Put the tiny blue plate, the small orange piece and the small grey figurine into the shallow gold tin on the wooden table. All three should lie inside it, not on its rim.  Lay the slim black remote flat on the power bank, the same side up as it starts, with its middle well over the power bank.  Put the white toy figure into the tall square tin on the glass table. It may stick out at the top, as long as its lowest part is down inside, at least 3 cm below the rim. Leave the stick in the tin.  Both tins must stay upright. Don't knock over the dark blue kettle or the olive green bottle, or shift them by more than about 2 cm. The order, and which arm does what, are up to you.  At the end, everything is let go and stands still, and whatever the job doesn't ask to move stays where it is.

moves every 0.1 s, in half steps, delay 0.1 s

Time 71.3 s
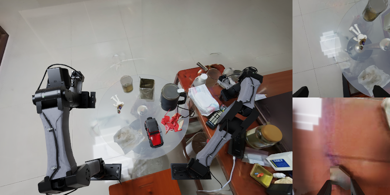C561 R621699363492599515594502535029 L431651330501590544600498501092

R492454488494500504500
R486484480490500506500
R481512474486500510500
R486514480488500508500
R488514486492500506500
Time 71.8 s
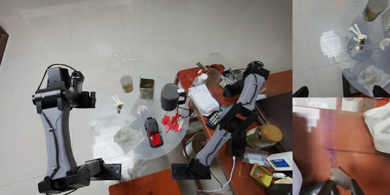C561 R621691363493598516594501535029 L431651330501590544600498501092

R490512488492500506500
R492512490494500504500
R494510492494500504500
R496508496
R498506498
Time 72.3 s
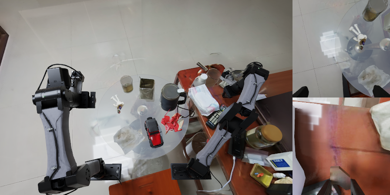C561 R620693362491599512593505535029 L431651330501590544600498501092

hold
hold
R502496502
R500496502
R502496502
R502496502
R502496502
R502496502
R502496502
R502496502
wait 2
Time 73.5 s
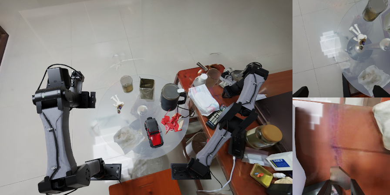C561 R620693362491599512593504535029 L431651330501590544600498501092

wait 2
R500490498502510500500
R498478496504520500500
R502470494510534500500
R506462490518546498500
R510454482524554495500
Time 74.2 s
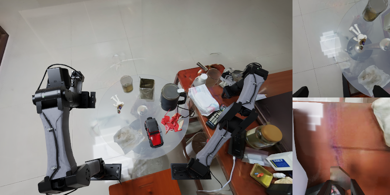C561 R618695360489599510596508525029 L431651330501590544600498501092

R516438484532558489500
R521436474536562487500
R521446462534566489500
R517458448530566489500
R515460444528566489500
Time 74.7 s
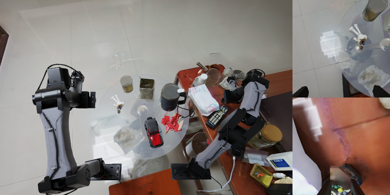C561 R616691349495598519600506493029 L431651330501590544600498501092

R513462440526566487500
R515462434526568485500
R518466428524568481500
R518468424522568480500
R522470424520568478500
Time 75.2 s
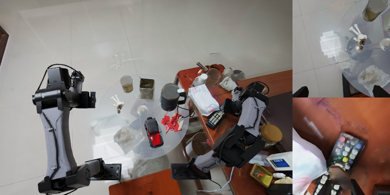C561 R612689333505597525591506458029 L431651330501590544600498501092

R524472425518568478500
R528476423519568476500
R530478421517568476500
R534478421517568474500
R536478421517568472500
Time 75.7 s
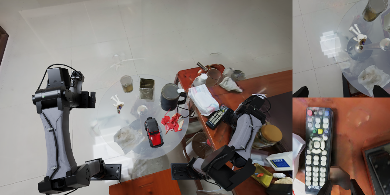C561 R611688317520595524570503429029 L431651330501590544600498501092

R540478423515568472500
R542478423515568472500
R548478425513566470500
R548482425513564470500
R552480427511562468500
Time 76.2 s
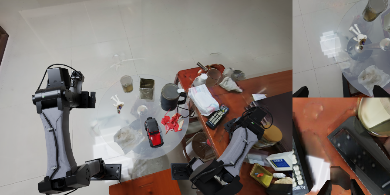C561 R614688302535592516541500409029 L431651330501590544600498501092

R554480427511562468500
R558478427511562466500
R560478425509562466500
R562476425507564466500
R564476425505564464500
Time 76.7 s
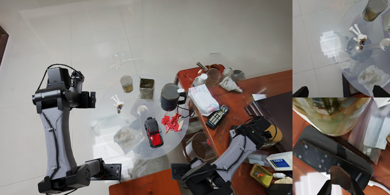C561 R621688289546589503508499400029 L431651330501590544600498501092

R564478423505564464500
R564482421503564466500
R564482419501564466500
R564484419499564468500
R562486419497564470500
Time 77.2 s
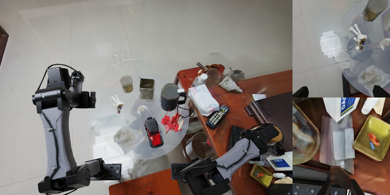C561 R629687277553584485474499404029 L431651330501590544600498501092

R560484417495564470500
R566478421495564466500
R572466424497564460500
R567478435495554464500
R557488447495544468500
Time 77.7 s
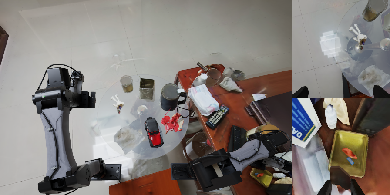C561 R636691266548581466446496416029 L431651330501590544600498501092

R543492461495532474500
R533494469495524476500
R525496475494520478500
R521494476494516478500
R515502476494514482500
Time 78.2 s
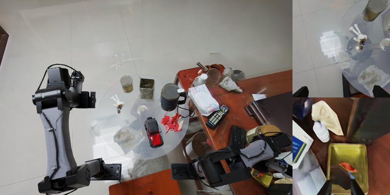C561 R641694262547578459436498423029 L431651330501590544600498501092

R511504476494514482500
R510502478494514484500
R508502478494514484500
R508502478492512486500
R504504478492512488500
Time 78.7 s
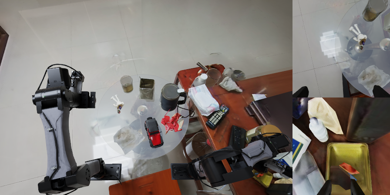C561 R641697262546578458435498424029 L431651330501590544600498501092

R504504478492510490500
R504500478492510488500
R506494480494510486500
R506492480494510486500
R508490480494510486500
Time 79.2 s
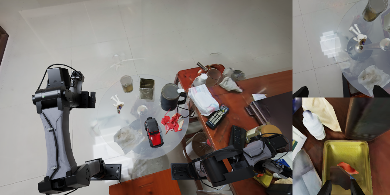C561 R640699262545579457435497424029 L431651330501590544600498501092

R506490480494510486500
R506490480494510486500
R506490482494508488500
R506488486496506490500
R506486492498504492500
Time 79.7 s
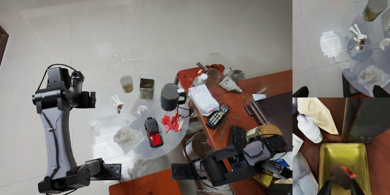C561 R641699260546576454432497427029 L431651330501590544600498501092

R504488496500502494500
R500492500
R500494500
hold
hold
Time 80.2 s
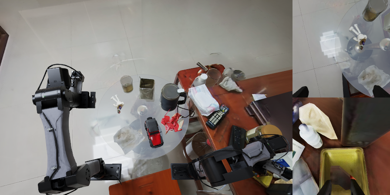C561 R641697259548574453431499427029 L431651330501590544600498501092

hold
hold
R498502502500500502514
R498502502500500500511
R498502502500500500506
hold
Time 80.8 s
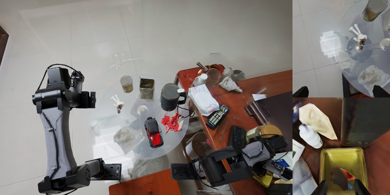C561 R641698259548574453431499427040 L431651330501590544600498501092

hold
hold
R500482502
R500466500500500502500
R474446503510500516500
R450428507517500532500
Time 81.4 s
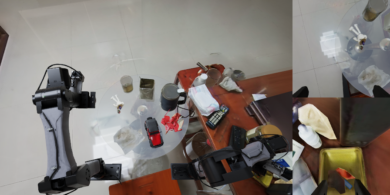C561 R641695259547575453431498428040 L431651330501590544600498501092

R424434514523500539500
R400456516527502547500
R388480517525500551500
R375462527531498545500
R369434535537498535500
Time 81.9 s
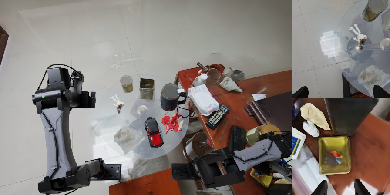C561 R629683262533587464431496428040 L431651330501590544600498501092

R397440530531498525500
R426466520522498520500
R452500515512498522500
R470510513508498520500
R480506514506498516500
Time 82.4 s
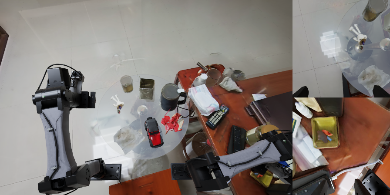C561 R618674264528592474430501429040 L431651330501590544600498501092

R486504512506496512500
R488504512504496512500
R492502510504496510500
R496502508502498506500
R498500504
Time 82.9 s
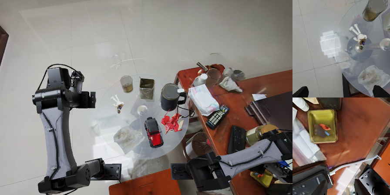C561 R617675265524594476430499428040 L431651330501590544600498501092

hold
hold
hold
hold
L507508524504490500500
L517516548508480500500
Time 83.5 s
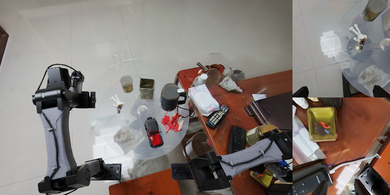C561 R616675265523594476431499428040 L432651331501590545600498501092

L522534589514456502492
L517546620516430502492
L519570620500418498492
L524588607486412494500
L530594589468424489500
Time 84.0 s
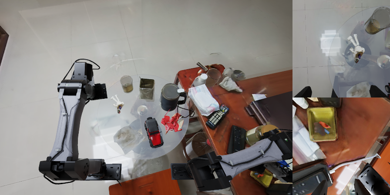C561 R616675265523594476431499428040 L440664347490592538596498529082

L538584581462436485500
L538582577458446479500
L541590567453454475500
L539602559455462469500
L535610555459468465500
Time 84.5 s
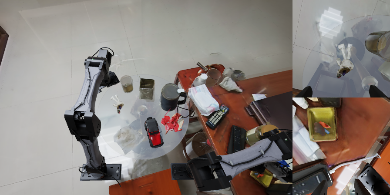C561 R616675265523594476431499428040 L449682371495599516582495557082

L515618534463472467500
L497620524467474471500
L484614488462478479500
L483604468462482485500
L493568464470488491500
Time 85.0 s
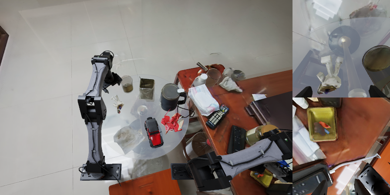C561 R616675265523594476431499428040 L449705378509600499573494568082

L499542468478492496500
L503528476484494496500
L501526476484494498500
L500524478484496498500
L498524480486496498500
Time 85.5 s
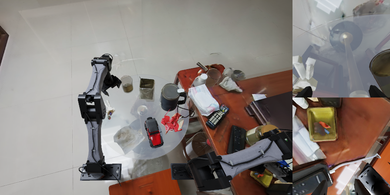C561 R616675265523594476431499428040 L449707377510599495572496569082

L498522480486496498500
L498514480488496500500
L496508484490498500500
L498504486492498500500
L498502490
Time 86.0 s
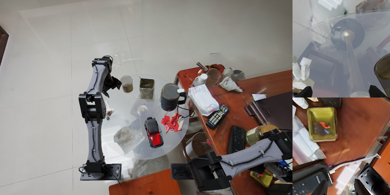C561 R616675265523594476431499428040 L449710375511599490571499571082

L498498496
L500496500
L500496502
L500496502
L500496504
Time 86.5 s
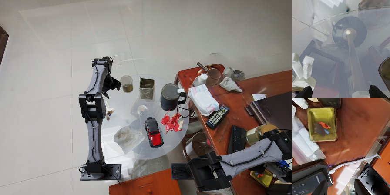C561 R616675265523594476431499428040 L448710374511599488571500571082

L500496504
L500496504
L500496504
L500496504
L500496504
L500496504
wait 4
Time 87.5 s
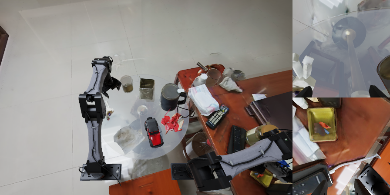C561 R616675265523594476431499428040 L448710374511599489570500571082

L486502490500506500500
L472502477500510500500
L451502467502520500500
L443488473512528500500
L446468493524530501500
L458460501528526503500
L468468503524522503500
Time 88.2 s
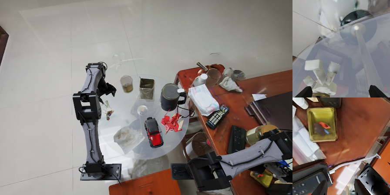C561 R616675265523594476431499428040 L439713365513598482576502565082

L474478499518518504500
L474482501516514504500
L476480501514512506500
L478476502516510506500
L478474502516510506500
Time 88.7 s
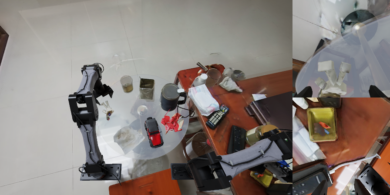C561 R616675265523594476431499428040 L436714362513598482578501562082

L476474499514510506500
L478476504514508506500
L482478506514508506500
L488478506514508508500
L490476508514508508500
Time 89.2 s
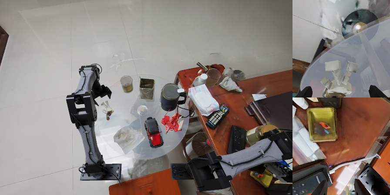C561 R616675265523594476431499428040 L434714361514597482579501562082

L490476510516508508500
L490474512516508506500
L492478512514506506500
L494486510510504504500
L498498504
